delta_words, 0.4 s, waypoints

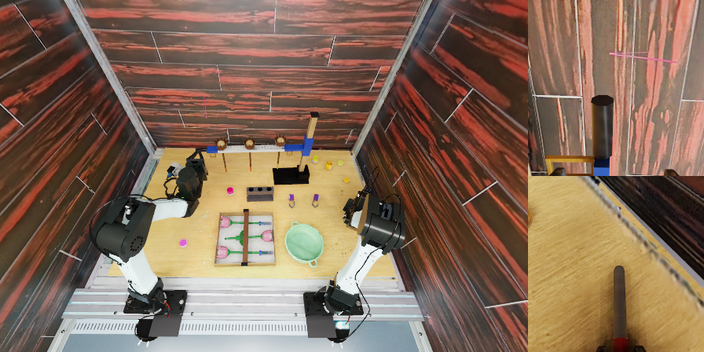R 464 845 517, 45 58 68, 83 0 -55, 15. L -257 643 616, -6 -1 100, 0 -100 -1, 54. Camera 859, 2 78 63, 100 -2 0

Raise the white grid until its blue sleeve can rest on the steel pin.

R left 9 up 50 away 2 tipaway 1 ccw 1 tipleft 1 close 15 L right 5 down 6 near 5 tipaway 0 close 1
